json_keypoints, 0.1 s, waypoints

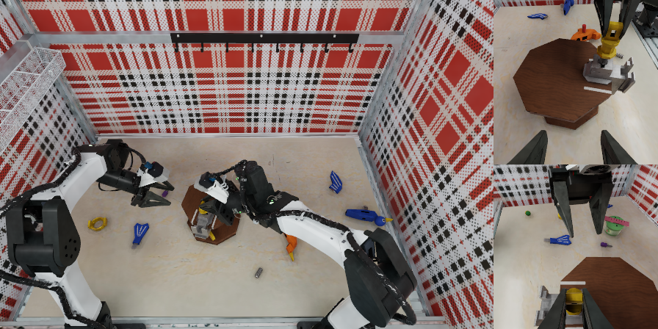R 287 46 207, 22 87 -45, 97 -24 2, 16. L 337 159 177, -4 -83 -55, -100 4 0, 49. Camera -124 -61 876, 64 -1 -77, -1 -100 1
{"right": {"points": [260.6, -57.6, 260.7, 269.9, 50.6, 206.7, 304.5, 42.1, 207.3]}, "left": {"points": [341.2, 258.7, 243.0, 302.4, 160.2, 176.8, 371.4, 157.3, 176.7]}}

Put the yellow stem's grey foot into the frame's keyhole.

{"right": {"points": [262.5, -55.2, 252.2, 278.7, 50.0, 195.9, 298.1, 45.1, 195.9]}, "left": {"points": [342.5, 260.9, 243.3, 303.5, 162.6, 177.1, 372.1, 159.4, 177.0]}}
